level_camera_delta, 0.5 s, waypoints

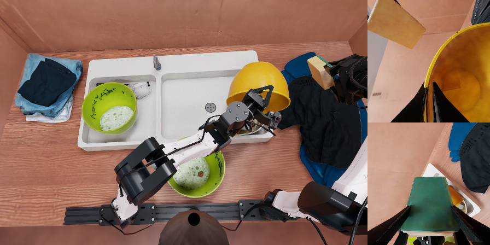R 379 518 346, -18 68 71, 49 69 -53, 55. L 245 603 352, 74 -3 68, -1 100 6, 6. Camera 887, -3 93 38, 100 4 0

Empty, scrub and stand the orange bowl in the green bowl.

R500500500500500500460 L486502446536510500494
